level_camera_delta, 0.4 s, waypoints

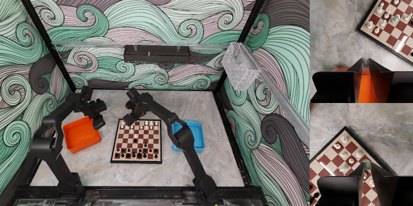R -98 773 546, -24 94 24, 71 0 71, 10. L -300 754 512, 29 94 17, 52 -1 -85, 10. Camera 867, 2 76 65, 100 -2 0

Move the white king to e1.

R500519501500500501493 L500500500500500500493
